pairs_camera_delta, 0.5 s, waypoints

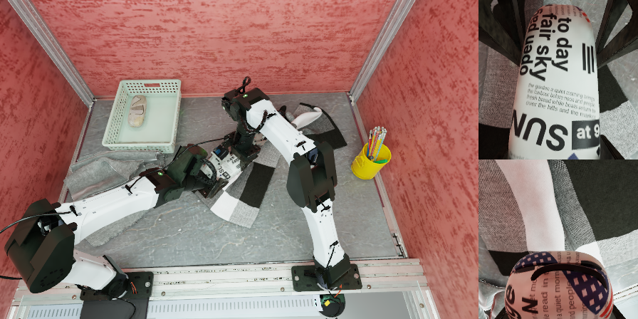R -8 7 849, -20 64 74, 67 64 -37, 64. L -67 53 826, 50 -2 87, 68 63 -38, 63. Camera 868, 0 -51 -86

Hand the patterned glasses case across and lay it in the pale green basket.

R: position x=-1 y=+0 z=+0 rotation rx=+0.0 ry=+0.0 rz=+0.1 grip=+26 | L: position x=+1 y=-3 z=+0 rotation rx=+0.5 ry=+0.4 rz=-0.2 grip=-6
